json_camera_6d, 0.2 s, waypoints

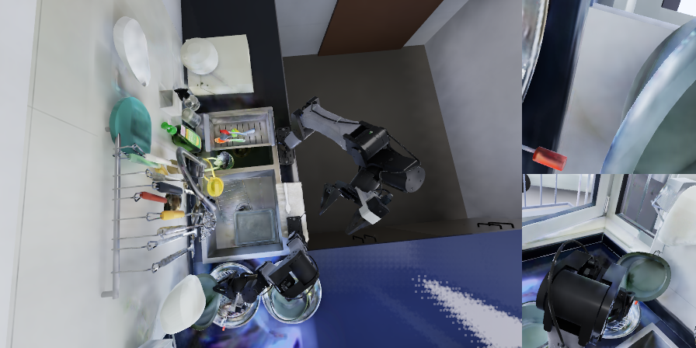R 194 119 536, -59 81 6, -81 -58 -13, 92. L -186 477 875, -96 21 18, -16 12 -98, 14. Camera 1065, 0 -16 -99
{"right": {"position": [0.194, 0.119, 0.536], "rotation": [0.071, 0.123, -0.990, -0.808, -0.575, -0.130], "gripper": 0.092}, "left": {"position": [-0.186, 0.477, 0.875], "rotation": [0.229, 0.970, 0.079, -0.160, 0.117, -0.980], "gripper": 0.014}}

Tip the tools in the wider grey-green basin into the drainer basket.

{"right": {"position": [0.194, 0.119, 0.536], "rotation": [0.072, 0.123, -0.990, -0.806, -0.577, -0.130], "gripper": 0.092}, "left": {"position": [-0.189, 0.480, 0.885], "rotation": [0.167, 0.982, 0.083, -0.153, 0.109, -0.982], "gripper": 0.000}}
